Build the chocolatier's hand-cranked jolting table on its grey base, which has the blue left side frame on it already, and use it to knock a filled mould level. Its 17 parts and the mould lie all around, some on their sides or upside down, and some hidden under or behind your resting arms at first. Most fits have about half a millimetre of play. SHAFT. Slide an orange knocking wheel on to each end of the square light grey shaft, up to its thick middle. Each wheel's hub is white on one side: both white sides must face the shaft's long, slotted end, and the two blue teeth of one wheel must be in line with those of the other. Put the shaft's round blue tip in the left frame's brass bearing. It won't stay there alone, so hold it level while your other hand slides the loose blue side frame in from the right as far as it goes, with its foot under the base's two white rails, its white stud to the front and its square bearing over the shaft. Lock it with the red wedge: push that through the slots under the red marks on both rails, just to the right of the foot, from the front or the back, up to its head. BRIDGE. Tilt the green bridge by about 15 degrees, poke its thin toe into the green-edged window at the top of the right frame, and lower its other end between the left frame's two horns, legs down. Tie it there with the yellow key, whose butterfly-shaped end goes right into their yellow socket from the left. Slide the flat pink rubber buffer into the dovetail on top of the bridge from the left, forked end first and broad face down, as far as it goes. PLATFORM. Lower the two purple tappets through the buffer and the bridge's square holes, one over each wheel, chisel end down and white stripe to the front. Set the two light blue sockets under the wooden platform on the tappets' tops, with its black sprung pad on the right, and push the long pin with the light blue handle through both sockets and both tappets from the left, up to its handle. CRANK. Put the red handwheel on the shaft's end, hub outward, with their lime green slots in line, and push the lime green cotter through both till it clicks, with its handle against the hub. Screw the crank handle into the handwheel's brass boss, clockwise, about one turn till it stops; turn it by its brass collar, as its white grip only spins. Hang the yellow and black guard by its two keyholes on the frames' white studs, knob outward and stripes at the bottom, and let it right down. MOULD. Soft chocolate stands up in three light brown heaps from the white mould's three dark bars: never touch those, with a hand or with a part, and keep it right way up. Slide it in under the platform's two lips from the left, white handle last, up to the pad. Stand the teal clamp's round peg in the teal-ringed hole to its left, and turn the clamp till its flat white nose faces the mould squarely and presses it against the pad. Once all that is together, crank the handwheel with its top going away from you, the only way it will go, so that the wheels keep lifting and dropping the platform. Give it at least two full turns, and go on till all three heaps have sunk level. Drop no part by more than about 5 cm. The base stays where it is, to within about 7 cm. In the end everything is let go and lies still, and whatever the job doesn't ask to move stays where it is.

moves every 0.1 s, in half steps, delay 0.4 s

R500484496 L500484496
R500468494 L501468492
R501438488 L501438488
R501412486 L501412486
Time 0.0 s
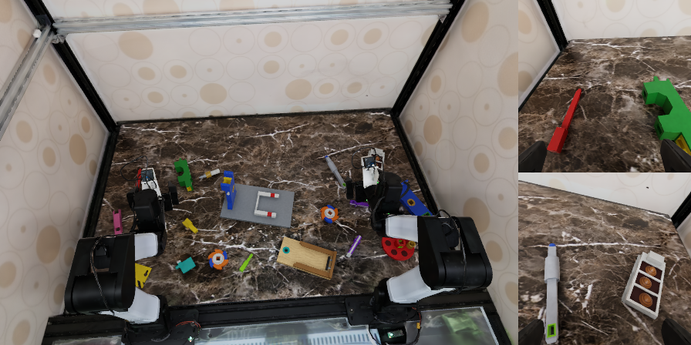C557 R585714384500546589597480510094 L415710370471537588596512526094

R489416479488502501495 L517422479486502495495
R478440468470504504495 L532444472468504492495
R469468456454506505492 L545474461451504487492
R466488441441508506495 L548496449439504484495
R471496434437510506492 L544506439433502483492
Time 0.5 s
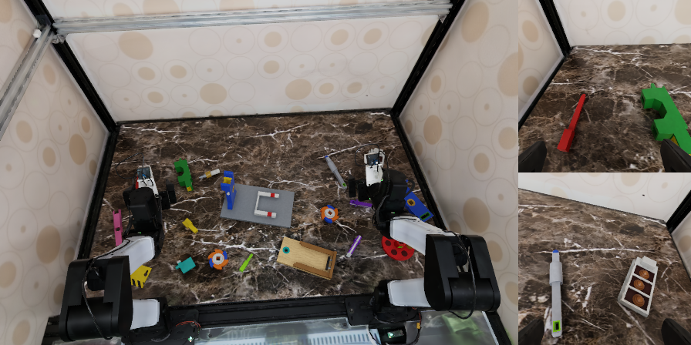C557 R585703382500545590597480510092 L415698368471535589596512526093

R473494430437512506495 L543506433433500485494
R475488426439512506492 L545500429435500485491
R475488426439512506495 L545496429435500485494
R475490426438512504492 L543498429433500485492
R473492424436512504495 L545498427433502483495
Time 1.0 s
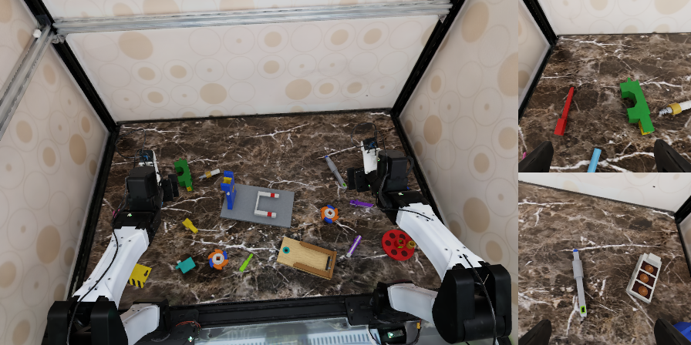C557 R576692376499567574598487513078 L427688364481562576598509517079

R475490424440512504492 L545498425437502484492
R481490428446512502494 L541496429443502486494
R487494433454510503500 L535498434451500489500
R492500445466508502500 L522502447463500491500
R493498453470506502495 L517500453468498494495
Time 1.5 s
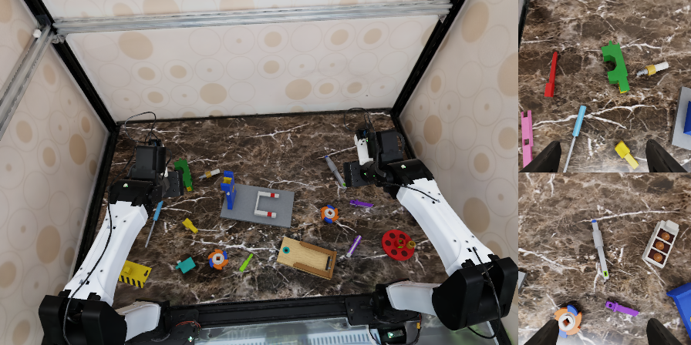C557 R570686368499585552599494513068 L435683357488583555599506512068

R489494459474504502495 L515496461474500494495
R486488469478502502500 L516490469478500494500
R486490469480502503500 L516490473480500495500
R488490469480502503500 L516490473480500495500
R488490471480504503500 L516490473480500495500
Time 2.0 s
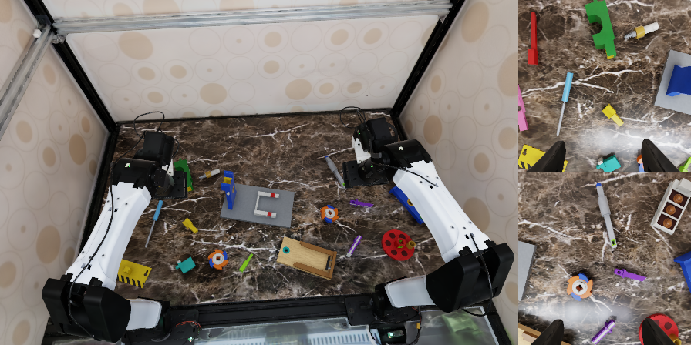C557 R568684361501594535599496509060 L440682351493593537599503510061

R488490471482502503500 L516492473480500495500
R490492475486502503500 L512494477484500495500
R494496477488502503500 L507496480488500497500
R495498484492502501500 L503498484490498497500
R495498486492500501500 L503496488494498500500
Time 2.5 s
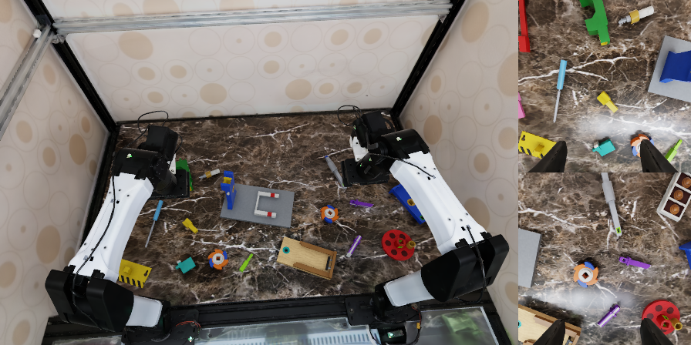C557 R566682359500596527600497508060 L442680348496596529600501509061

R495496488494500502500 L503496490
R497496490 L503496492
R497496492 L500496494
R498498494 L500498496
hold
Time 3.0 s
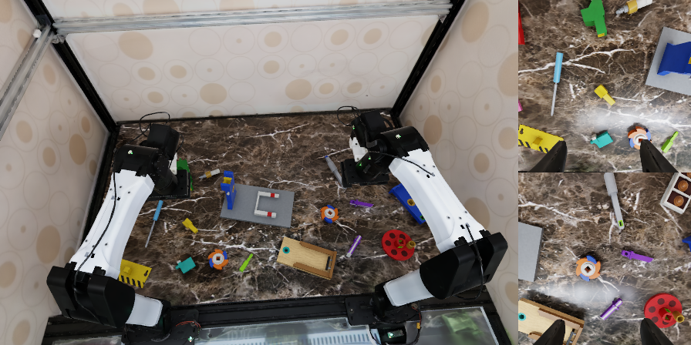C557 R566682357500597524600498508060 L443680347497597525600501509061

hold
hold
hold
hold
R519512519498494498500
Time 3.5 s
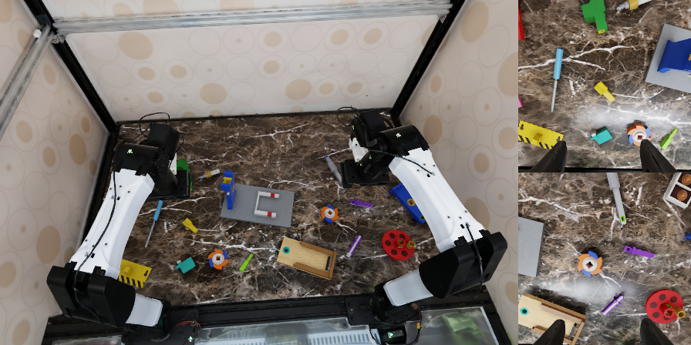C557 R566682356500598522600499508060 L443680346497597524600501510061

R538526537496490494500
R572548559493480491500
R599562575491472489500
R617570576493464489507
R619570572493458491507
R622570559494456496511
R627570551496454498507
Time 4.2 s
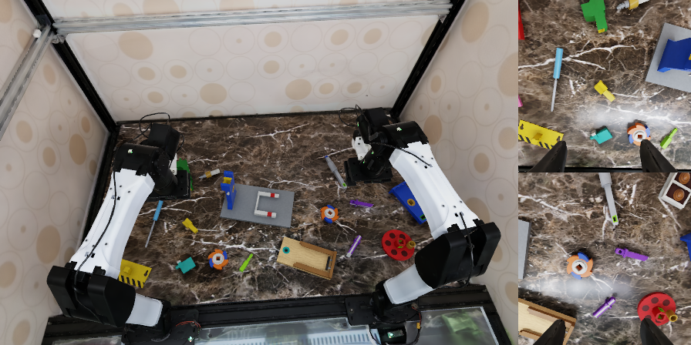C557 R575688362502599515599496511060 L443680346497597524600501510061

R630572535496454500510
R633572525498454502507
R617566514500456502500
R606562507500460504500
R576546503502466504500
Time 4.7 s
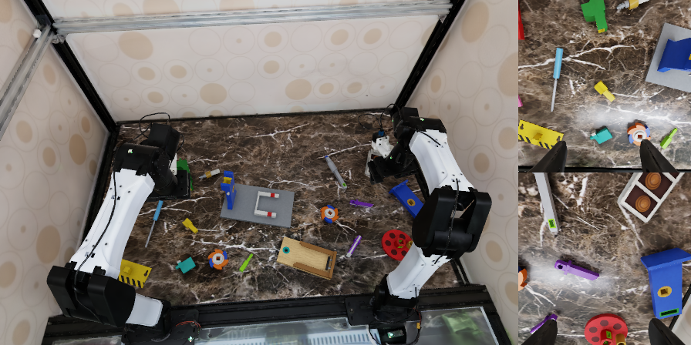C557 R601704371502600506596496528076 L443680346497597524600501510061

R554534502502472504500
R532532502504478502500
R520534503504482502500
R512536503502488502500
R504540496498492504500
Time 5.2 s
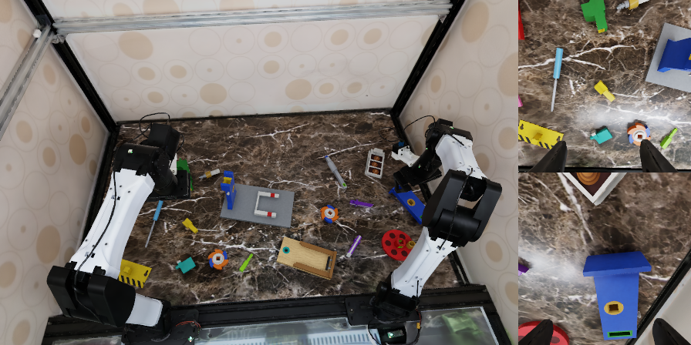C557 R621716372500600503590499543079 L443680346497597524600501510061

R501534492498494504500
R501524490498496504500
R501518488
R501514488
R501514488498498506500
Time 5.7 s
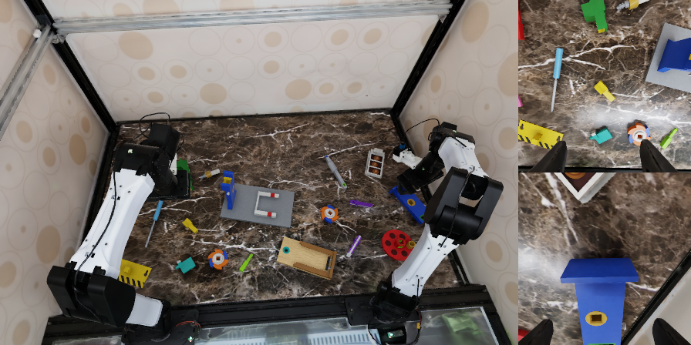C557 R624720374500600505587497549079 L443680346497597524600501510061

R499514486496498506500
R499512488
R499510492
R496508494
R498504496
